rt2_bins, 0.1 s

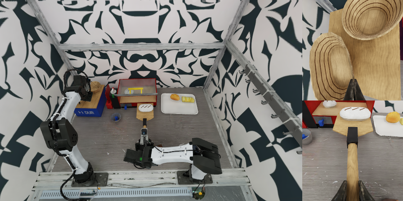R 197 -17 126, 86 1 -50, 2 -100 2, 19. L 478 405 200, 52 35 -78, 0 -91 -41, 2. Camera -120 -47 884, 63 -1 -78, -2 -100 0

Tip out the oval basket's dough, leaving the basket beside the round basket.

0 137 128 128 128 128 129 255 128 128 126 128 128 128 255
